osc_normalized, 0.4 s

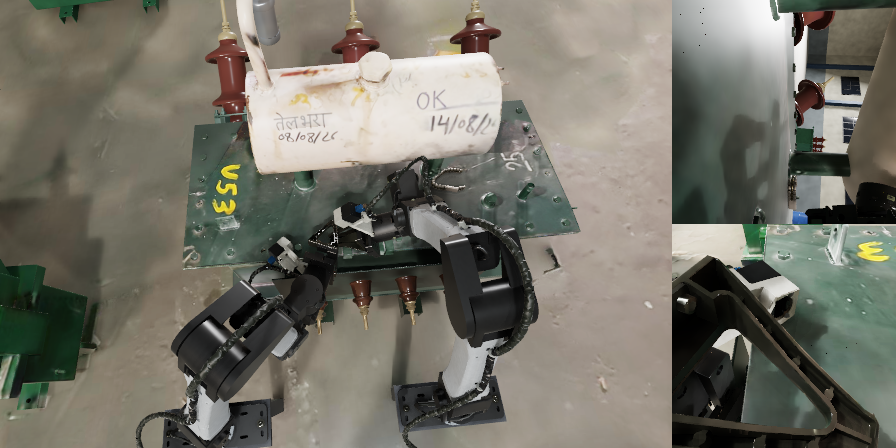R 343 -35 29, -2 93 -36, 100 -1 -7, 16. L 353 -29 20, 91 -39 -17, 16 -6 99, 92. Camera 58 -22 803, 38 -2 -92, -10 -100 -1

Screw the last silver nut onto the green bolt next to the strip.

[0.000, 0.000, 0.000, 0.000, 0.000, 0.000, 1.00, -0.003, -0.003, -0.001, -0.004, -0.001, -0.007, -0.84]
